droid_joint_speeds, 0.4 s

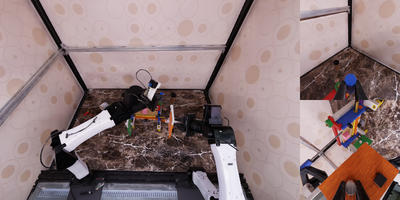R joints 0 54 71 -65 -44 91, 211 -190 320, 49 69 -52, -75 4 -66, 15. L joints -54 97 97 -15 -4 -1, 328 -108 384, 64 -73 -25, -75 -66 0, 16. Camera -121 -72 885, 64 2 -77, 2 -100 -1

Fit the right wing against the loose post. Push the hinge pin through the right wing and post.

[0.23, -0.13, -0.57, 0.58, 0.17, 0.21, 1.00, 0.00, 0.00, 0.00, 0.00, 0.00, 0.00, 1.00]
